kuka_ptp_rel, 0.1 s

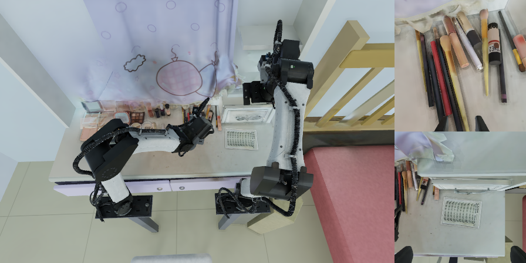R joints -12 77 98 -83 -6 -11, 278 -269 302, 48 1 -88, 2 -100 0, 94. L joints -55 98 52 -7 -30 -32, 302 -49 64, 71 -13 -69, -20 -98 -3, 26. Camera -176 -39 835, 52 -3 -85, -3 -100 1

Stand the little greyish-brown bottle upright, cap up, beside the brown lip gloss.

L: PTP_REL {A1 -0.29, A2 2.05, A3 1.05, A4 2.06, A5 -0.28, A6 0.84}
